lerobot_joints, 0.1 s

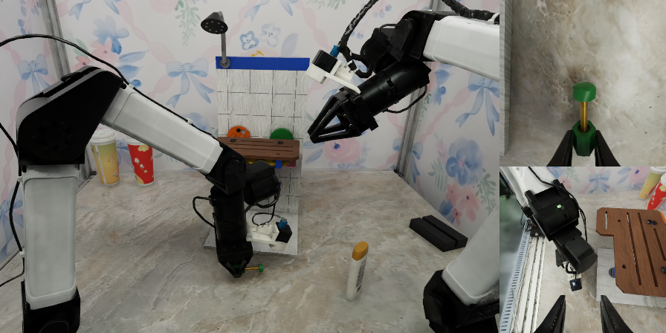R joints 13 76 88 -79 -50 -60, 217 -117 317, 5 81 -59, 100 -8 -2, 33. L joints -56 102 65 -46 -2 26, 191 30 35, 8 -8 -99, -99 -13 -7, 19. Camera -317 18 484, 92 -2 -40, -2 -100 1
{"right_j1.pos": 13.2, "right_j2.pos": 76.0, "right_j3.pos": 87.7, "right_j4.pos": -78.7, "right_j5.pos": -50.0, "right_j6.pos": -60.3, "right_grip.pos": 36, "left_j1.pos": -56.1, "left_j2.pos": 102.0, "left_j3.pos": 64.9, "left_j4.pos": -46.4, "left_j5.pos": -1.9, "left_j6.pos": 26.3, "left_grip.pos": 21}

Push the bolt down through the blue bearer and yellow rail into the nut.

{"right_j1.pos": 13.2, "right_j2.pos": 76.0, "right_j3.pos": 87.7, "right_j4.pos": -78.7, "right_j5.pos": -50.0, "right_j6.pos": -60.3, "right_grip.pos": 37, "left_j1.pos": -57.1, "left_j2.pos": 92.5, "left_j3.pos": 56.6, "left_j4.pos": -36.4, "left_j5.pos": -3.6, "left_j6.pos": 21.3, "left_grip.pos": 7}
